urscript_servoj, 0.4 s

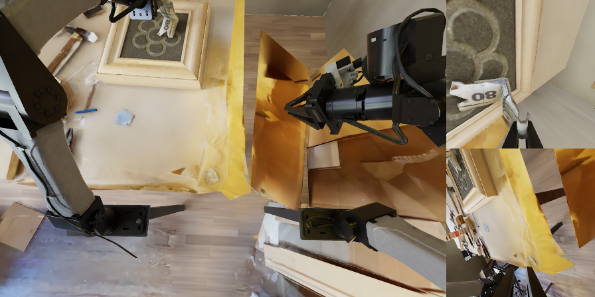R joints 17 68 54 -45 -27 53, 253 -148 180, 30 58 -76, -37 -66 -65, 15. L joints -9 130 113 -28 9 -95, 603 198 146, 67 -25 -70, 72 -3 69, 9. Camera 56 -1 564, 26 1 -97, 2 -100 -1
servoj([0.2919, 1.1806, 0.9440, -0.7792, -0.4715, 0.9336]) # right
rq_move(215) # right
servoj([-0.1487, 2.2652, 1.9738, -0.4848, 0.1530, -1.6622]) # left
rq_move(231) # left

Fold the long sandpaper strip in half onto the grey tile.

rq_move(216) # right
servoj([-0.1463, 2.2860, 1.9640, -0.4776, 0.1642, -1.6696]) # left
rq_move(255) # left
